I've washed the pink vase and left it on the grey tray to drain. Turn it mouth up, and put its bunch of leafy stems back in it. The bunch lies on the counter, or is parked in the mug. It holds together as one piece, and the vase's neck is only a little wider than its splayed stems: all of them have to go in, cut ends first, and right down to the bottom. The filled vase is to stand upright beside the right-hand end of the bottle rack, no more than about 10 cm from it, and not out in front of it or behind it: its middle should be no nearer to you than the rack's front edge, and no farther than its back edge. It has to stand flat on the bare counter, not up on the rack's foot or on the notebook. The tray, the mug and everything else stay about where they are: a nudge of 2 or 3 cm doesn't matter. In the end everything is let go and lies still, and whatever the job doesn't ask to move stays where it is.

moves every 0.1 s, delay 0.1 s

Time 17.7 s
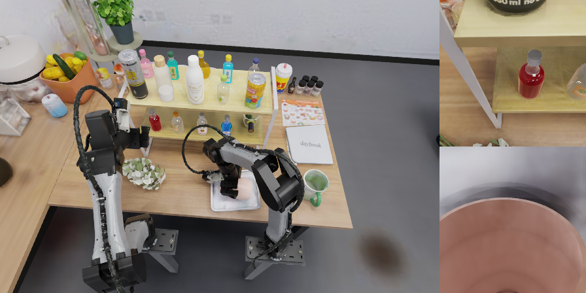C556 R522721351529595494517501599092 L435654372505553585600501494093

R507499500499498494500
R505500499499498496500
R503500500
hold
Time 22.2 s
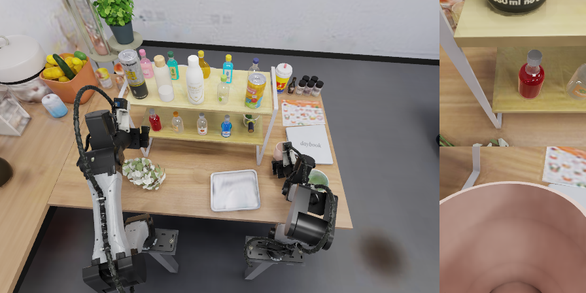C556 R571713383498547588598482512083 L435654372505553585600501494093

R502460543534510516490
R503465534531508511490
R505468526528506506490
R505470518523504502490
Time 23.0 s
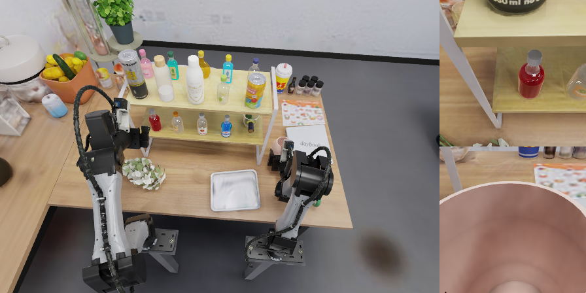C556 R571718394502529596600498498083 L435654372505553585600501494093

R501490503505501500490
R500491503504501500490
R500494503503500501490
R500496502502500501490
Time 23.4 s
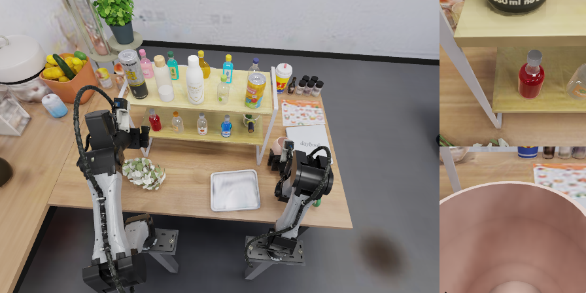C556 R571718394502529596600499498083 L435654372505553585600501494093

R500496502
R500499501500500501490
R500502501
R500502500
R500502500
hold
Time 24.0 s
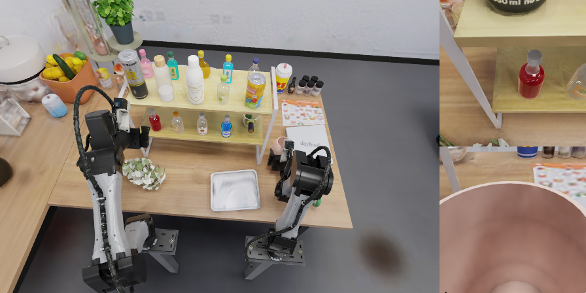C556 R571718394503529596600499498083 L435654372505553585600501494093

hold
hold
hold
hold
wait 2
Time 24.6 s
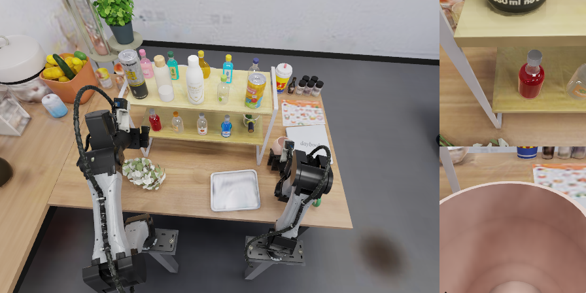C556 R571718394503529596600500497083 L435654372505553585600501494093

hold
hold
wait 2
R500502500498500500514 L500500500500500500467
R500502500498500500511 L500500500500500500467
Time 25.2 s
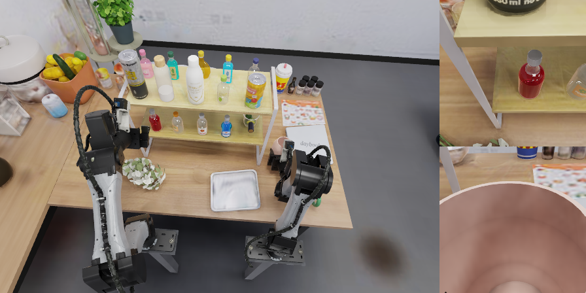C556 R571718394503529596600500497083 L435654372505553585600501494086

R500501499499500500508 L500500500500500500482
R500494501
R500491502504501500500
R500491502504501500500
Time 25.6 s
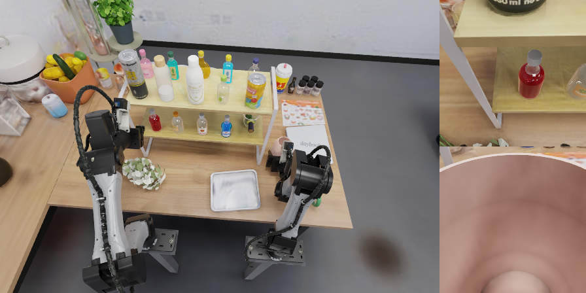C556 R571721394502533594600500498092 L435654372505553585600501494061

R500491502503500500500 L499505499496506504500
R500492502503500500500 L498510497493511508500
R500481495501500500500 L497513496490516511500
R499469489500500500500 L497513494489520513500
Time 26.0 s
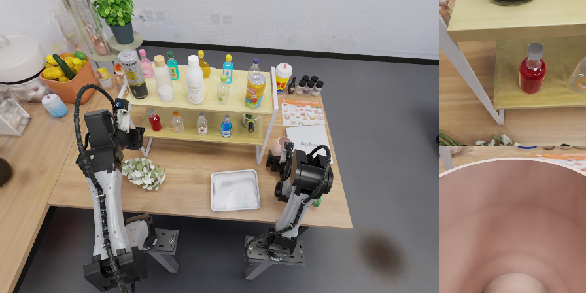C556 R571720394502532595600500497092 L434657372506557582599505489061

R499462483498500500500 L498512492490522514500
R499469479494500501500 L499514491489524514500
R498485476489499502500 L499514490490525514500
R499496475485499503500 L498514490489525513500
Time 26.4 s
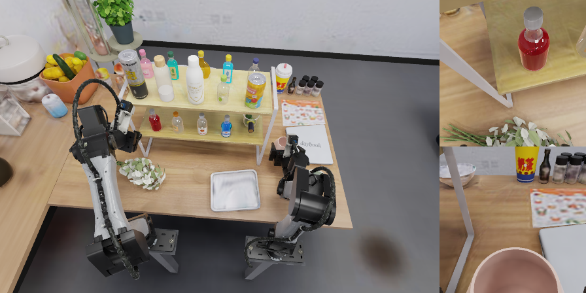C556 R571702391503524597600498497092 L431663371511569572595514471061

R500495476485494502500 L496516490489525513500
R502489478486489501500 L496516490489525512500
R506486481487484499500 L494517490489525512500
R505488482487480498500 L493517490489525511500
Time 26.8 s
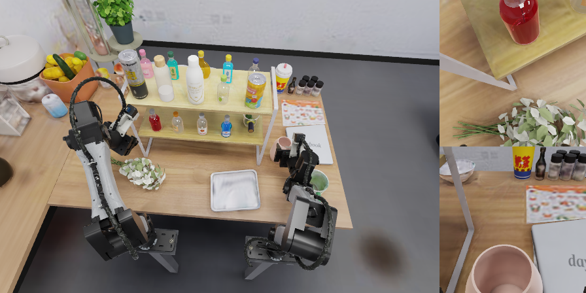C556 R574694385502531595600497499092 L428669370516579559584521449061

R505496482486477499500 L492517490488524511500
R506499482485475500500 L490517490488524511500
R508501483487474502500 L489517490487524511500
R510503484489473504500 L487518490487523510500
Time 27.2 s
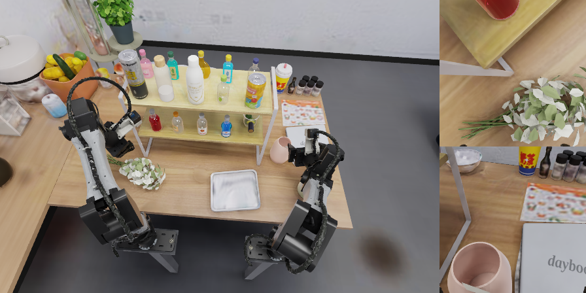C556 R583688382491539592599492513092 L424674369519587546568522430061

R511507483492473507500 L486518491486523510500
R511505483496473508500 L485518491486523510500
R511502483501475510500 L483518493486523509500
R510498484505476511500 L483518494485523509500
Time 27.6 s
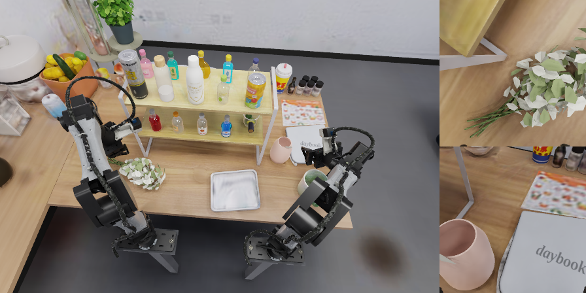C556 R595688380474546585595495532092 L419680369518594531548519414061

R507496486509478513500 L482519496485523509500
R505493488512480514500 L482519496484523509500
R498491489513483514500 L483519497485522508500
R493488491513487513500 L485517498486520507500
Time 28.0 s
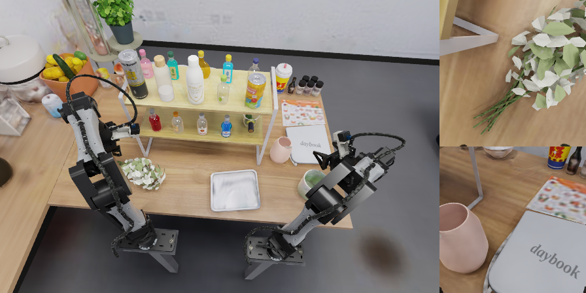C556 R605690379457539581588497548092 L411687371512598516528512405061

R490485492512490513500 L489514498487518506500
R489485493508494511500 L492510497488515504500
R490486494505497511500 L495508496490512503500
R490488494503499510500 L497506495491510502500
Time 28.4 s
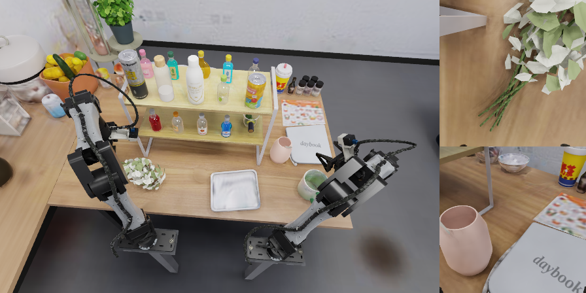C556 R606689378448531579582495556092 L406692374506600506512505401061

R492489495502500510500 L499506494491508501500
R494490496501500510500 L499505496491508501500
R494490496501500510500 L499506495491507501500
R495492497500500509500 L499506495491507500500
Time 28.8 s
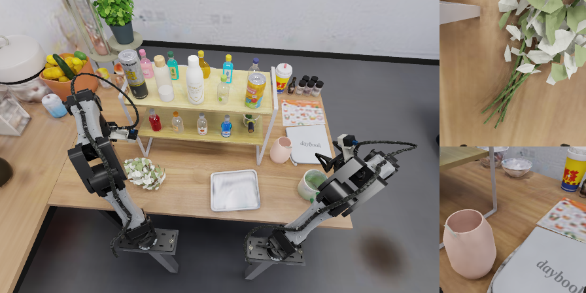C556 R605688377446528579582495557092 L404693375503600501505501400061

R495496498499500507500 L501505493492505499500
R496498498499500506500 L503502492493504499500
R498500499499500503500 L505501490494503498500
L506500491495502498500
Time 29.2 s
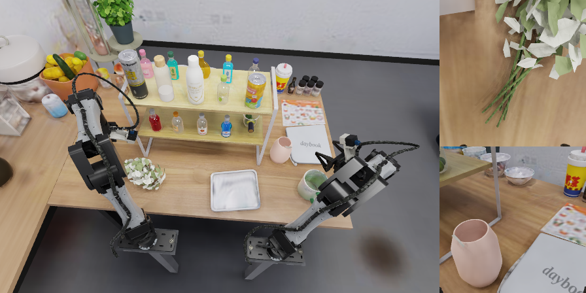C556 R603686377445524580582500557092 L402695376501600499501499400061

L506500491495502497500
L506500491495501497500
L506500492495501497500
L504500494496501498500
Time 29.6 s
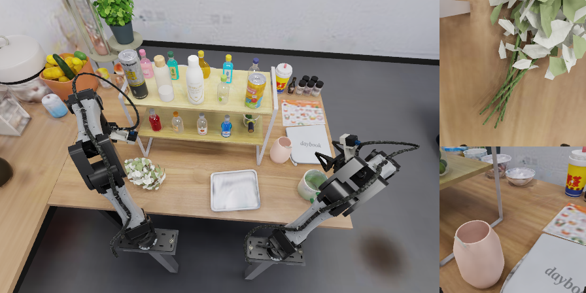C556 R603686377444524580582501557092 L403695375501600497500497400061

L503501496
L501501498
hold
hold
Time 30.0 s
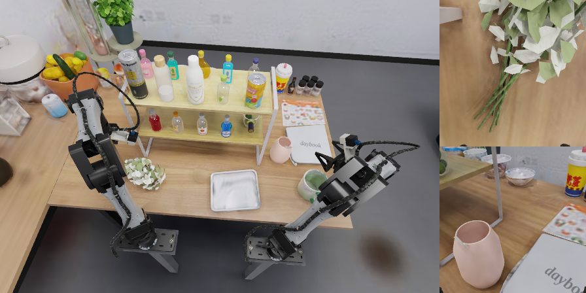C556 R603686377444524580582501557092 L404695373503600494499494400061

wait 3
L504514500497501497500
L509528499493502493500
L511533499492502492500
L514540497491503490500
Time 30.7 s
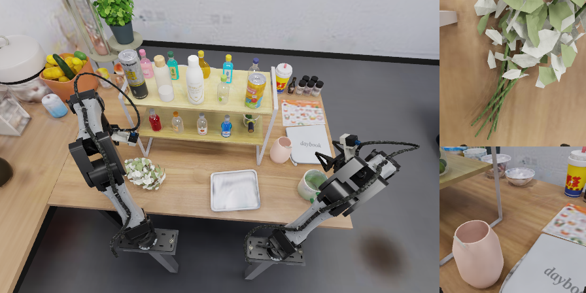C556 R603686377444524580582500557092 L404697373504600491499491400061

L515538497493503490500
L514533498494502491500
L512530497496501492500
L511526497498501493500
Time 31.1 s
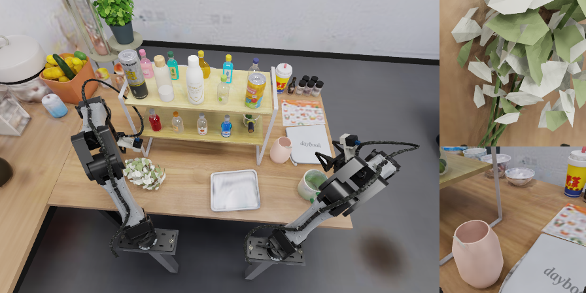C556 R603686377444524580582500557092 L407709372513597480494481402061

L510523495498500494500
L509519496499500495500
L508517497499500496500
L507515496499500496500
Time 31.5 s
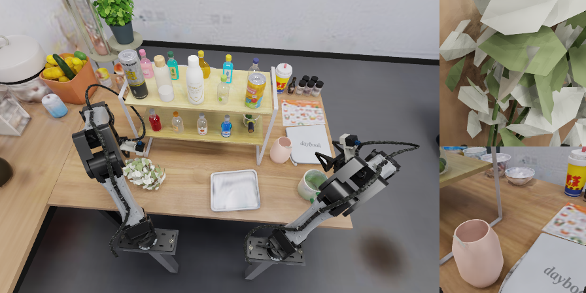C556 R603686377444524580582500557092 L409715371517596478493479403061

L507514496499499496500
L507514496499499496500
L508513496499499497500
L507513495499499497500
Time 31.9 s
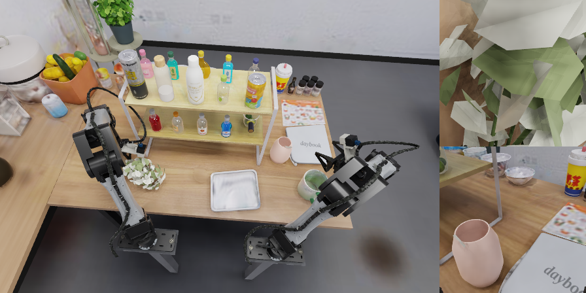C556 R603686377444524580582500557092 L410718371519596477493478403061

L507510496499499497500
L506507496499499497500
L505505497
L505505496
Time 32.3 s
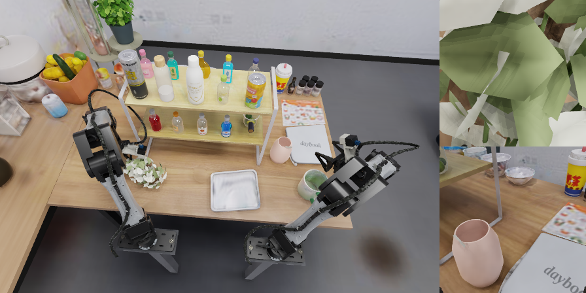C556 R603686377444524580582500557092 L410720371519596478493479403061

L505505496
L505505496
L505504497
L504503497
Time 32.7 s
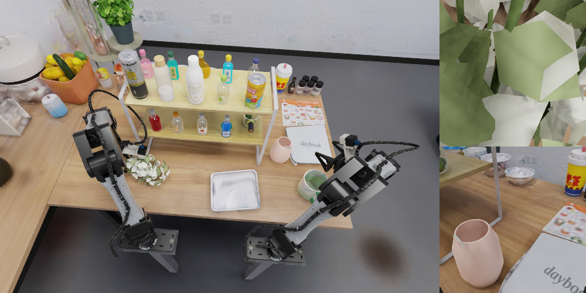C556 R603686377444524580582500557092 L411720371520595478493479403061

L503503496
L503502496
L503502496
L503502496
L503502497
L503502496
L503502496
L503502496
L503502496
L503502496499500499494
L503502496499500499494
L502502496498500499488
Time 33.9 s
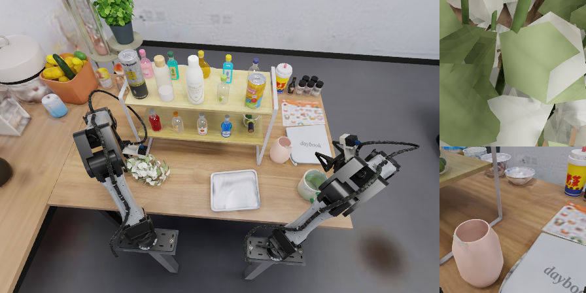C556 R603686377444524580582500557092 L411720371520596479493480402057

L502501494497500499488
L502501493497500499488
L501501494497500500488
L500500494497500500488
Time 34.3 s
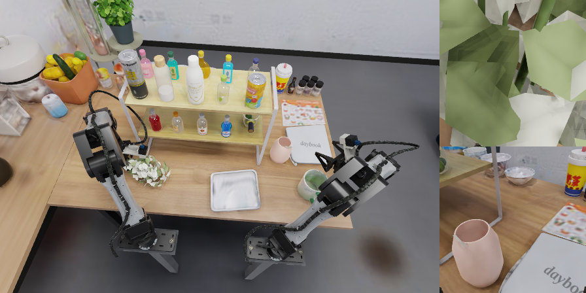C556 R603686377444524580582500557092 L412721371522595480493481402041

L499500495497500501488
L499500496498500501488
L498500498499500501488
L498501500500500501488
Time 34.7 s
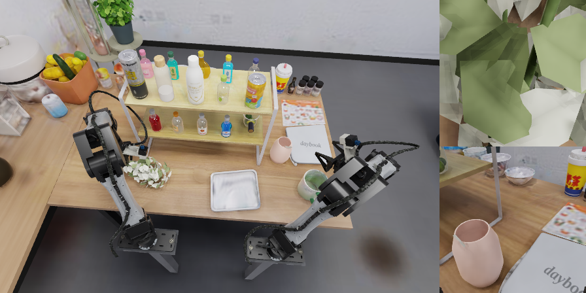C556 R603686377444524580582500557092 L412721370522595477493478403026

L497501502501500501488
L497501506502500502488
L496501508503500502490
L496501508503500502494
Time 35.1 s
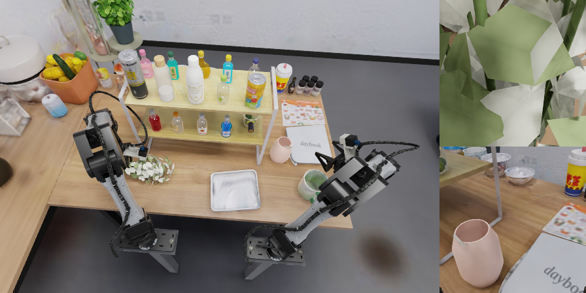C556 R603686377444524580582500557092 L413720368523594474492476403018

L496501508503500502494
L497487505503500502494
L497472502503499502504
L502457493503499502500
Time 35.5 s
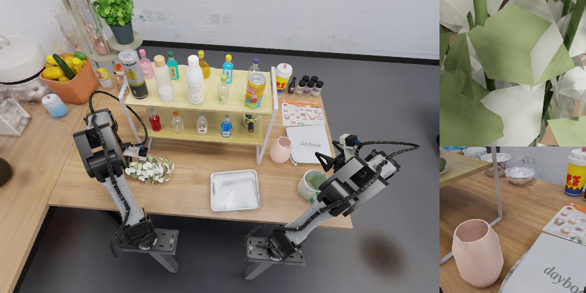C556 R603686377444524580582500557092 L413720368523594474492476403018

L509444482
L511449478
L509460482
L507475487
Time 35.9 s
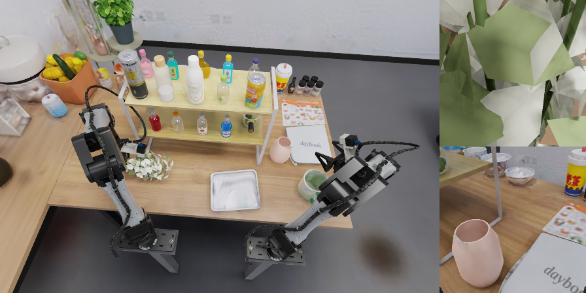C556 R603686377444524580582500557092 L413711367520595478493479402018

L505483490
L505484492
L505484493
L504485494
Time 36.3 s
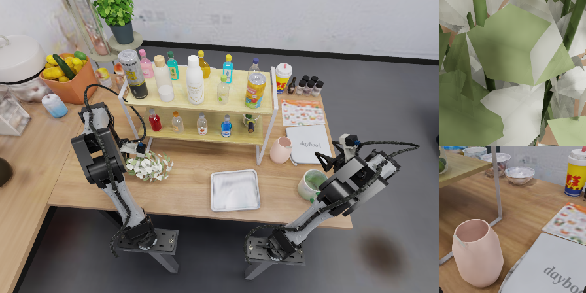C556 R603686377444524580582500557092 L414709366521595476493477403018

L503487497
L502492498
L501497499
hold
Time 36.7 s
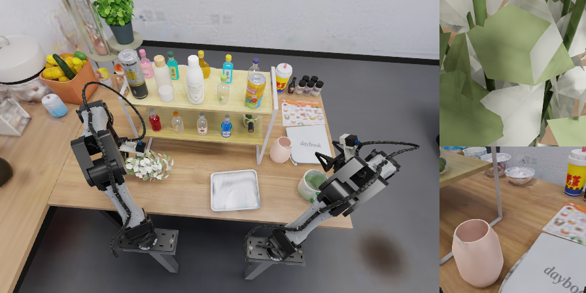C556 R603686377444524580582500557092 L414706364521595477493478403018

L500502501
L500502502
L500502502
L500502502
L500502502
L500502501
L500501501
L500501501
L500502501
R500500500500500500492 L513496497503498500500
R500500500500500500492 L526490492507497500500
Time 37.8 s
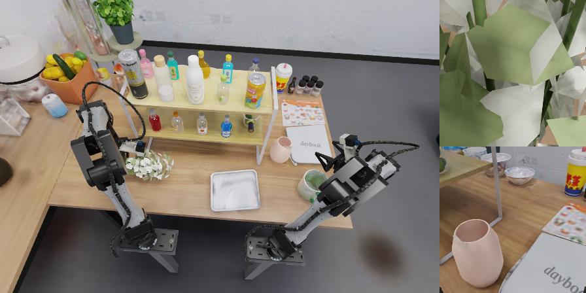C556 R603686377444524580582500557091 L415706364521595477493478403018

R500500500500500500484 L537484486510496499500
R500500500500500500484 L530484490509497499500
R500500500500500500484 L530485492509495499500
R500500500500500500484 L532490491509495498500
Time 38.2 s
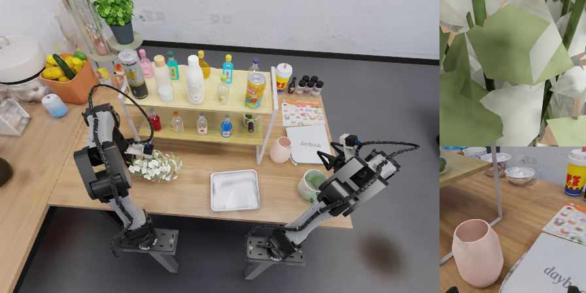C556 R603686377444524580582500557069 L424701361522597486494487401018

R500500500500500500484 L540491486509494497500
R500500500500500500484 L530490491508495498500
R500500500500500500484 L531492494509494497500
R500500500500500500484 L534497494509494496500
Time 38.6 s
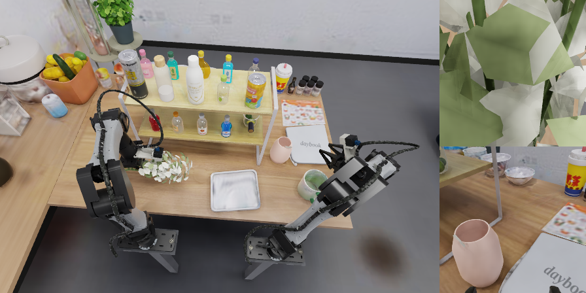C556 R603686377444524580582500557045 L434697357523597495497496400018

R500500500500500500488 L541499490509494495500
R500500500500500500494 L532497495508495496500
L532497498509494495500
L535500499509493493500
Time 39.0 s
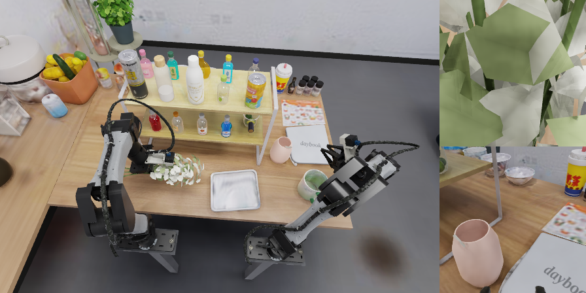C556 R603686377444524580582500557030 L446696353526597503498504400018

L542501497510494492500
L532498500508494493500
L533497505508493492500
L537498507508493491500
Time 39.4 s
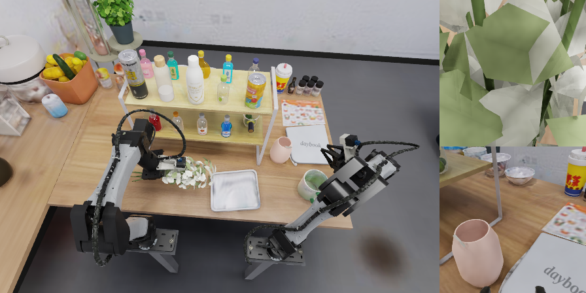C556 R603686377444524580582500557030 L457695349531595510500510401018

L545498506509494490500
L534496507509495491500
L534493512509493490500
L537492514509493490500
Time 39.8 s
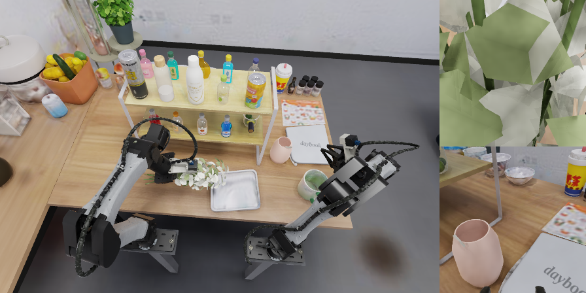C556 R603686377444524580582500557030 L468695348537592515502515401018

L546490514509495489500
L534491514509494491500
L533488518509493490500
L535486520510493490500
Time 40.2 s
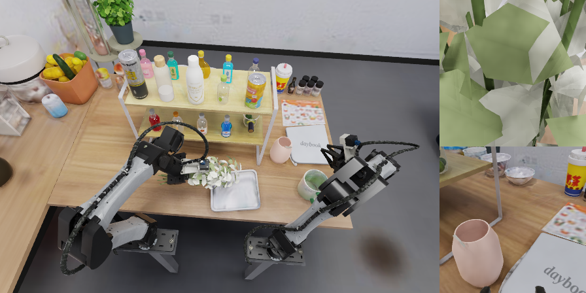C556 R603686377444524580582500557030 L480694348544588518503518402018

L543482520511494489500
L534485520510494491500
L535482523510493490500
L539478525512493489500
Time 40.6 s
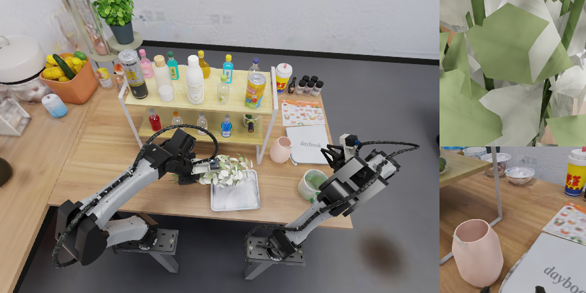C556 R603686377444524580582500557030 L490692348549584521506521402018

L546473525513493487500
L539473524512494488500
L539468526513493487500
L542466526513492486500
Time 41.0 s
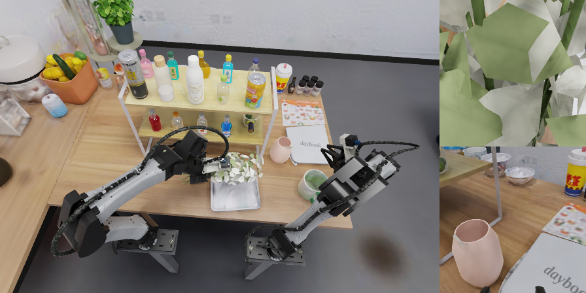C556 R603686377444524580582500557030 L500690349554581525509525403018

L548463526514493484500
L540468524512494486500
L539465525513493485500
L542462525513492484500
